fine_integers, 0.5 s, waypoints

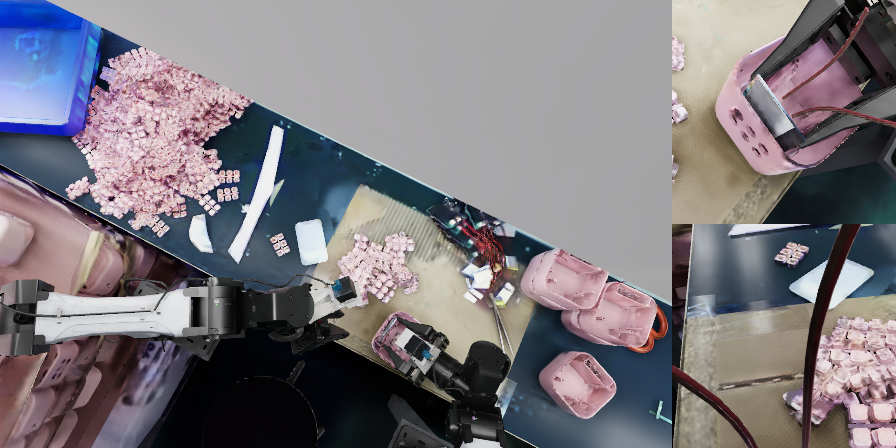R 181 -105 93, 16 90 -40, 98 -18 0, 53. L 149 -5 171, 22 -71 -67, -70 -59 40, 36. Camera 149 2 1014, 18 9 -98, 46 -89 0
18144,-10498,9278,-16618,-13895,-10879,5330,14924,-464,17127,22489,-8318,6490,3613

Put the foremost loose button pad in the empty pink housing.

18142,-10513,9184,-16655,-13885,-10796,6419,14926,-470,17140,22501,-8285,6490,3500
